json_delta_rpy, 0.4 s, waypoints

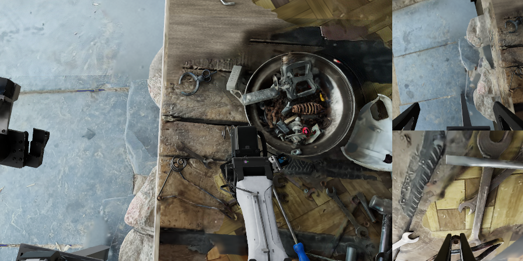R 289 -165 45, 0 0 -100, -81 -59 0, 12. L 279 277 307, 46 1 -89, -1 -100 -2, 95. Camera 186 -79 1068, 20 4 -98, 19 -98 0

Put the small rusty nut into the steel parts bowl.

{"right": {"position": {"x": -6.7, "y": -0.6, "z": 12.1}, "rotation": {"roll": 0.1, "pitch": 0.5, "yaw": 0.0}, "grip": 0.00}, "left": {"position": {"x": 0.0, "y": 0.0, "z": 0.1}}}
